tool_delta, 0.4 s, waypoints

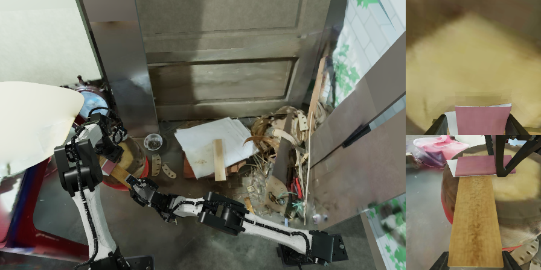R -305 1062 275, -74 43 51, 56 -1 83, 49. L -411 1052 395, -4 100 -7, 89 0 -45, 55. Camera 1307, -2 90 43, 100 2 0

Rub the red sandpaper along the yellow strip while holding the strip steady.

R500500500500500500458 L497531498490500500460
